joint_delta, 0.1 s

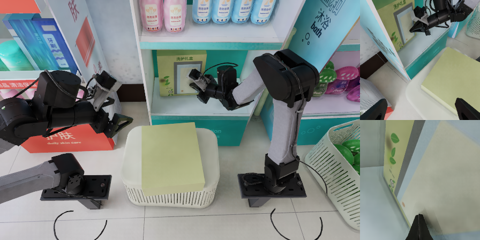R joints 22 113 44 45 -24 -36, 411 -74 70, 62 69 -39, 78 -49 38, 0. L joints -49 30 42 -47 0 0, 146 159 236, 54 -62 -57, -76 -65 0, 92. Camera -245 -2 724, 59 -2 -81, -2 -100 2

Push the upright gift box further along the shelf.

R480552585457468485500
